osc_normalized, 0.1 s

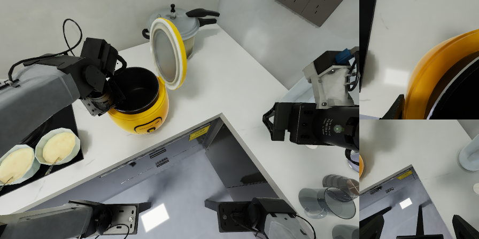R 202 -239 285, 55 -2 -83, -4 -100 -1, 92. L 337 231 147, 34 28 -89, 61 -79 -2, 33. Camera 61 1 562, 46 -2 -89, -2 -100 1

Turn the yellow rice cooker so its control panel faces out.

[0.000, 0.000, 0.000, 0.000, 0.000, 0.000, -0.99, 0.015, 0.003, 0.001, 0.001, -0.001, -0.038, 0.99]
